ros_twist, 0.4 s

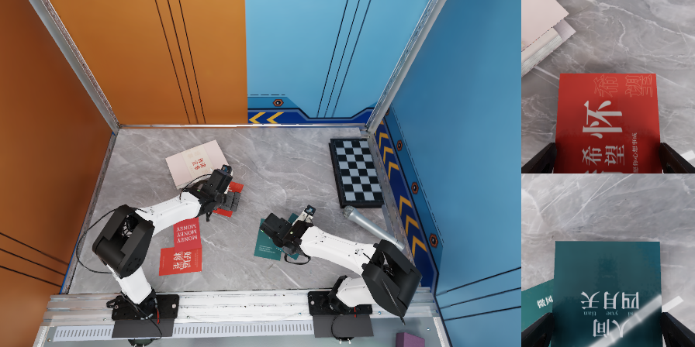R 213 -176 57, 46 -20 -86, -54 -84 -9, 90. L 363 71 58, 52 -19 -83, -33 -94 1, 90. Camera -124 -32 991, 53 -3 -85, -2 -100 2

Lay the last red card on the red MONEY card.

right_twist: {linear: {x: -0.021, y: 0.001, z: -0.054}, angular: {x: -0.15, y: 0.07, z: 0.25}}
right_gripper: {position: 0.085}
left_twist: {linear: {x: -0.066, y: 0.123, z: 0.007}, angular: {x: 0.04, y: 0.02, z: -0.42}}
left_gripper: {position: 0.084}
